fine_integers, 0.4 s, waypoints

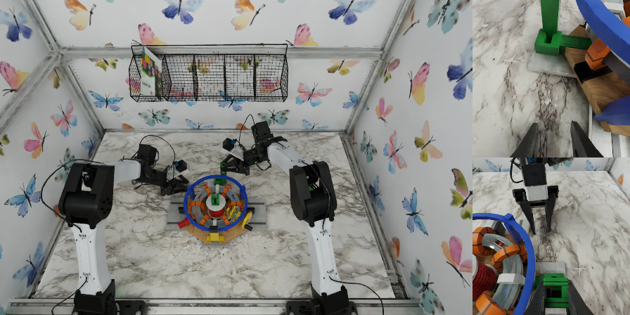R 459 -15 115, 0 87 -48, 100 0 0, 22. L 428 137 32, 13 -77 -62, -98 -17 1, 35. Camera -122 -60 883, 63 0 -78, 0 -100 0
45884,-1537,11541,-15762,-15670,-9258,2183,42794,13708,3187,18519,-15495,8875,3477

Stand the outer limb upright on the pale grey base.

45898,-825,11423,-15721,-15675,-9202,0,42792,13711,3178,18519,-15493,8873,3502
